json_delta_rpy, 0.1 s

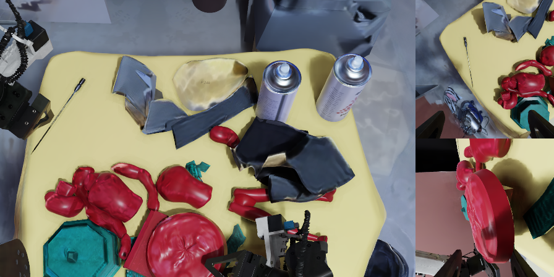R 212 -8 83, 29 84 -46, -15 -43 -89, 55. L 441 308 239, 29 -19 -94, -57 -82 -1, 93. Camera 107 8 953, 36 1 -93, 3 -100 0

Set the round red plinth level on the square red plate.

{"right": {"position": {"x": -0.4, "y": -1.5, "z": 0.3}, "rotation": {"roll": -0.3, "pitch": 0.1, "yaw": 0.1}, "grip": 0.60}, "left": {"grip": 1.00}}
